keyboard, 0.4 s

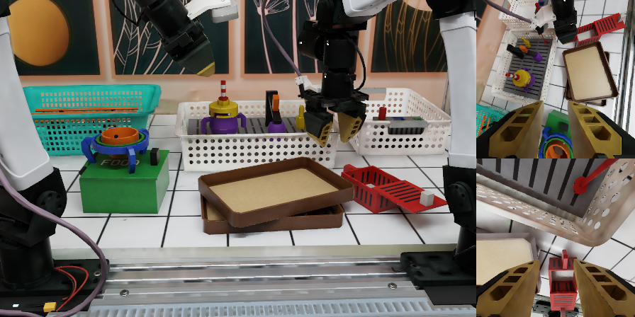R 181 317 900, 0 100 4, 90 -2 44, 46. L -55 165 840, 51 80 32, 25 22 -94, 30. Camera 403, 0 37 93, 100 0 0

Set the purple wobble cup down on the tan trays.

R> a100 r35 w50 i13 q18 j9 z36
